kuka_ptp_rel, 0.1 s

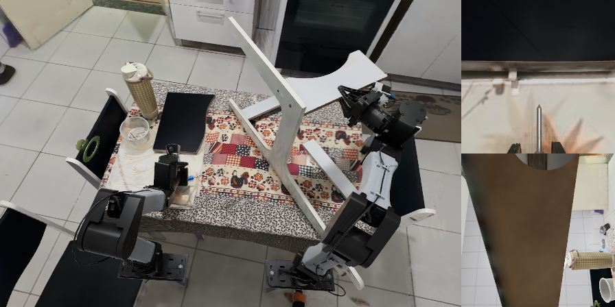R joints -29 92 72 27 -71 98, 435 -289 352, 74 67 3, 0 5 -100, 13. L joints -8 86 21 23 -6 -5, 340 200 13, 75 1 -66, 0 -100 -1, 21. Camera -103 -14 925, 49 2 -87, 6 -100 1

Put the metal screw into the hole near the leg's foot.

R: GRIP(8.3)
L: GRIP(16.1)
